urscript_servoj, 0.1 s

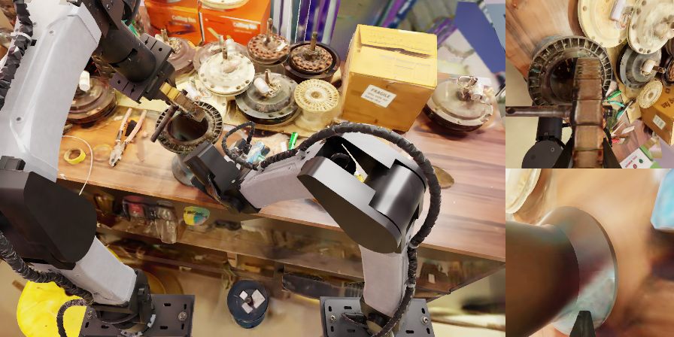R joints 55 111 57 6 16 79, 305 119 21, 60 35 -72, -29 -74 -61, 0. L joints -4 91 105 -82 13 -61, 332 168 275, 34 -24 -91, 74 -53 42, 21. Camera -102 11 686, 55 0 -84, 1 -100 1
servoj([0.9587, 1.9410, 0.9890, 0.1023, 0.2842, 1.3741]) # right
rq_move(255) # right
servoj([-0.0756, 1.5909, 1.8283, -1.4351, 0.2194, -1.0706]) # left
rq_move(199) # left

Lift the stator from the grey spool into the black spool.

servoj([0.9638, 1.9195, 0.9777, 0.0381, 0.2770, 1.3779]) # right
servoj([-0.0461, 1.5428, 1.9209, -1.4139, 0.2474, -1.0893]) # left
rq_move(255) # left
